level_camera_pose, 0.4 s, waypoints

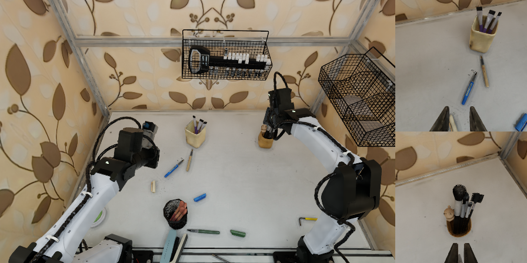R 316 626 613, 26 67 69, 94 0 -35, 7. L -165 632 460, 22 65 73, 96 0 -29, 23. Camera 857, -1 75 66, 100 1 0
R579656403526567569594500465007 L459658365522565573596500471023

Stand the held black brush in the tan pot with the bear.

R584662417524567570594502465000 L459659366522565573596500471023
